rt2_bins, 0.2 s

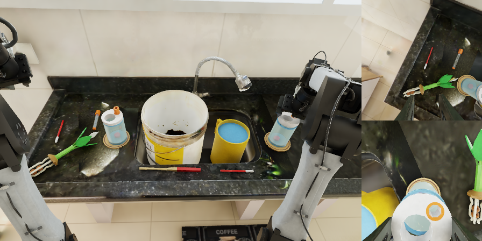R 444 -441 143, 31 -13 -94, -43 -90 -2, 75. L 423 433 300, 43 21 -88, 43 -90 0, 34. Camera -120 6 702, 70 -6 -71, -4 -100 4

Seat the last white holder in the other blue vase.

0 129 128 128 127 127 128 64 128 128 128 128 128 128 161
